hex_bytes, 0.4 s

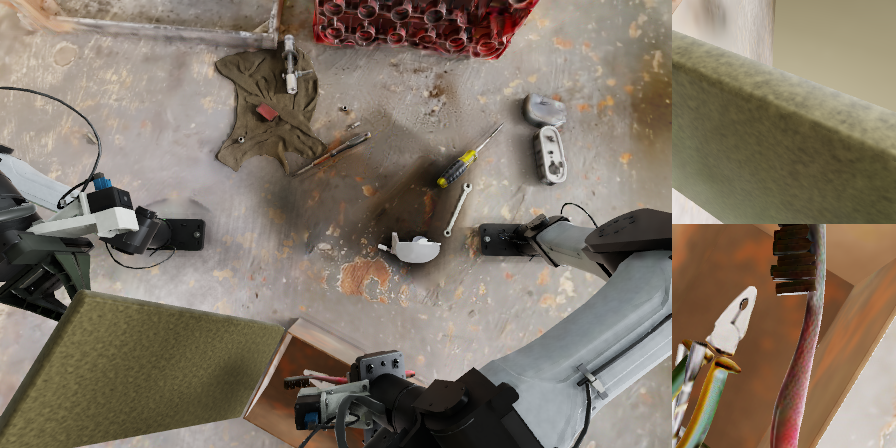R 19 511 -154, -42 91 -4, -8 1 100, 13. L -269 339 -43, 68 6 -73, 4 -100 -4, 0. Camera 715, -2 99 16, 100 2 0

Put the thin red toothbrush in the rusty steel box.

7E854886B76083F977FFF800800800800800800FFF
